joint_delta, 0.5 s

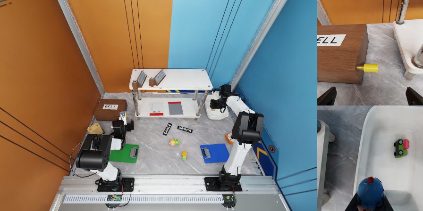R joints -8 116 97 -41 -5 -9, 503 -355 107, 49 2 -87, 5 -100 0, 29. L joints -2 90 21 47 -7 3, 389 306 81, 93 8 -37, 5 -99 -9, 96. Camera -143 75 863, 65 -1 -76, -1 -100 1

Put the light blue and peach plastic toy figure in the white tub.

R491642674525524547471
